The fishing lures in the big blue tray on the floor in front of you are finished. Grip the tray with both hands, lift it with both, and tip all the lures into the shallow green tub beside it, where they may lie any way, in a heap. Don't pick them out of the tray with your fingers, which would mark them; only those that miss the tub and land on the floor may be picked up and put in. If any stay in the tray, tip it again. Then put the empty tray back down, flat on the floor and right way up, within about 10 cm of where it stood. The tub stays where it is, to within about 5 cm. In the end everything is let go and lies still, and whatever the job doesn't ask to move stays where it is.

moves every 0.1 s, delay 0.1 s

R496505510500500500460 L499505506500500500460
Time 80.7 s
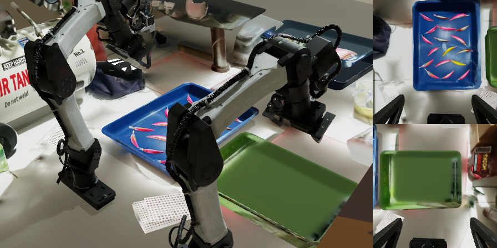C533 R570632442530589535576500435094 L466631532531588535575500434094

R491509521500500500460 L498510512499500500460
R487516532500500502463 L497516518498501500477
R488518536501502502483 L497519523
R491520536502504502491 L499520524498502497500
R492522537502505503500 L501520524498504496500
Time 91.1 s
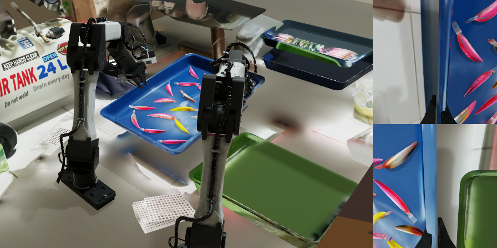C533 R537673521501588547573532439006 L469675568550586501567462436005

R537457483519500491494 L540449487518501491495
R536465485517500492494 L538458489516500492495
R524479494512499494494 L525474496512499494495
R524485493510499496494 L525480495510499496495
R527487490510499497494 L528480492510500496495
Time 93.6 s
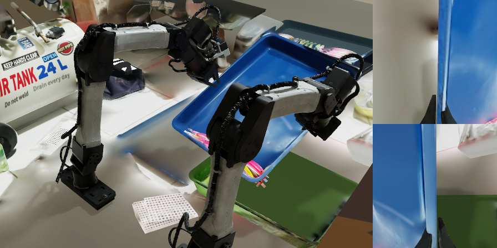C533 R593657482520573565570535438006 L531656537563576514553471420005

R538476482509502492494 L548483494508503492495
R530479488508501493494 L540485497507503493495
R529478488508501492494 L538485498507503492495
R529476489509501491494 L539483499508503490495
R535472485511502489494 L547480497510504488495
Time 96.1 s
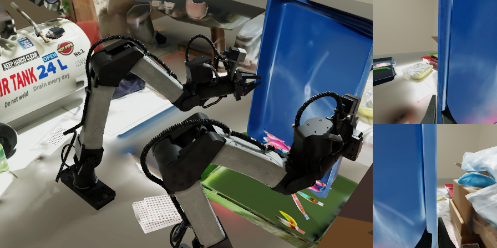C533 R601625447567481572574501432006 L561637518598482512512495401005

R476475488510497482494 L485473494511498483495
R478480488508498484494 L487479495509498485495
R482484490507498487494 L490484496508498488495
R483489490506498488494 L491488496507498489495
R483492490505498489494 L491492496506498490495
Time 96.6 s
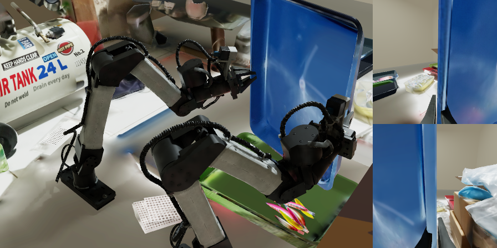C533 R597620445563468571574497433006 L557631517594468511512501401005

R483495490505498490494 L491495496506499491495
R486497492504498492494 L494496497505499493495
R489497493503498494494 L496496498504498495495
R491498494502498495494 L497497499503498496495
R492500495502498496494 L498498499503498497495
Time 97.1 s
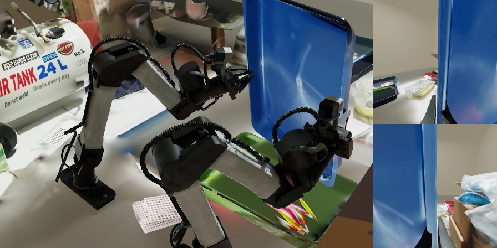C533 R594618444561462570574494433006 L555630516592463510512503401005

R493501495502498497494 L499499499503498498495
R493501495502499497494 L499500500503499498495
R494501497501498497494 L499500501502498498495
R495500499501498497494 L499500502
R496499500500498498494 L499499503
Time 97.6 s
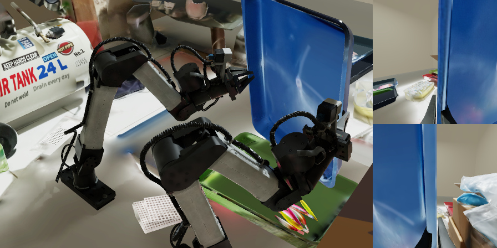C533 R593618442560460569574494432006 L555630514592461509511504401005

R497500502 L499500504
R497500502 L500501504
R498501502 L500502504
R498502502 L501502504
R498501502 L501502504
R498501502 L501502504
R498501502 L500501504
R499501502 L500502504
R499501502 L500501504
R499501502 L500501504
R499501502 L500501503
R499501501 L500501503
L500501503
L500501503
L501501503
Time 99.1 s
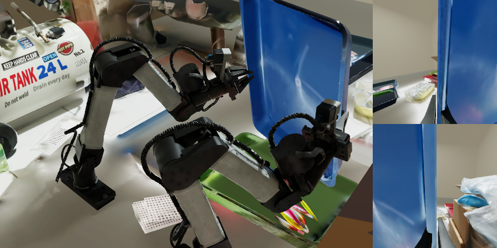C533 R593618442559459569574493433006 L555629514591460509512505401005

L501501502
L501501502
L501501502
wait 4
R503497501498499503494 L500497500498499504495
R505493501496499507494 L500494499497499507495
R507487504494498512494 L497489499493498512495
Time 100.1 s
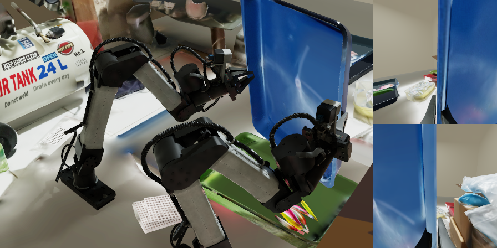C533 R594621442560464571575495434006 L556632515593464510512503401005

R507476508492497514494 L492479499492496515495
R506476513491496516494 L486478503490494518495
R506486518489495519494 L484488506488494521495
R505502523487496522494 L483503510486495523495
R502511526485496523494 L482512513485495524495
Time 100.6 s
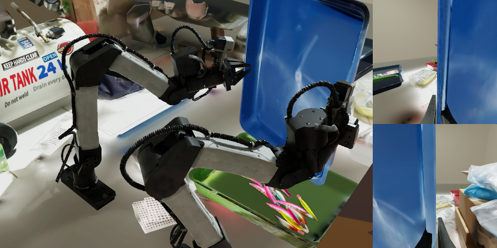C533 R596615447560485578579503439006 L551626516597485520519495402005

R495516531484496522494 L476517515484496524495
R490518536484496522494 L470518519484495523495
R485518540484495521494 L465518522484495522495
R482517541485495519494 L463517522484495520495
R484511531488497514494 L470512516487497515495
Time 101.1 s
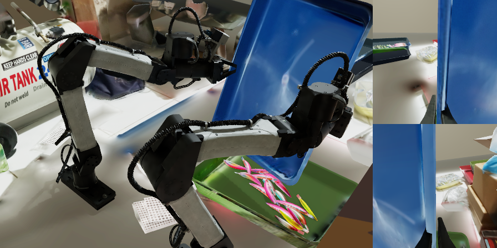C533 R592623461554517582581516443006 L540633525595517527529484406005

R482509529488497512494 L470510516488497513495
R480507531489497511494 L469508517488497512495
R480503534490496510494 L468504518489497511495
R478502535490496509494 L466503519490497510495
R476503534491496508494 L465503519490497509495
